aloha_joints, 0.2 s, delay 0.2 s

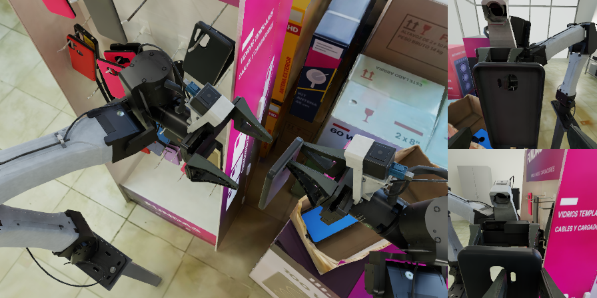R joints 25 82 62 30 -62 9, 289 -15 377, 6 100 8, 100 -6 0, 32. L joints -20 76 57 19 73 -1, 257 46 350, -5 -100 0, -100 5 0, 91. Camera 65 -33 809, 37 24 -90, 54 -84 0
[-0.347, 1.327, 0.995, 0.338, 1.274, -0.009, 0.99, 0.429, 1.429, 1.084, 0.520, -1.083, 0.151, 0.34]

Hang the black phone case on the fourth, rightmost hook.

[-0.352, 1.332, 0.994, 0.334, 1.260, -0.009, 1.00, 0.444, 1.421, 1.070, 0.517, -1.087, 0.171, 0.30]
